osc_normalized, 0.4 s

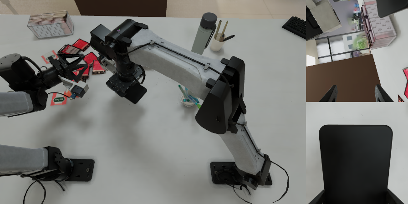R 288 101 103, 11 14 -98, 82 -58 1, 76. L 357 263 158, 70 -70 -11, 3 19 -98, 52. Camera -3 2 571, 44 0 -90, 2 -100 1

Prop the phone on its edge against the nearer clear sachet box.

[0.183, -0.182, 0.092, 0.099, -0.076, 0.411, -0.26, -0.062, -0.261, -0.003, 0.005, 0.002, -0.219, -0.10]
